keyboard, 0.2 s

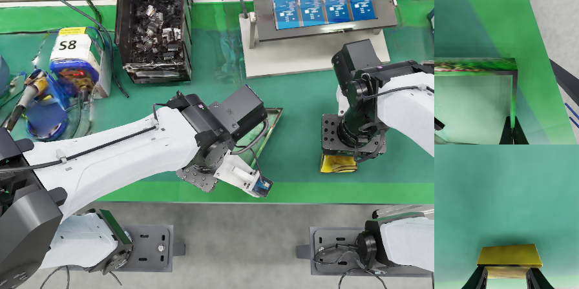R 193 692 185, -1 100 -8, 100 0 -10, 42. L -52 683 153, -1 100 3, -49 2 -87, 3. Camera 712, -6 96 28, 100 6 0

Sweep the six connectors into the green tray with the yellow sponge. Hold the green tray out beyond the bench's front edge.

R> x5 L> a1 f1 x3
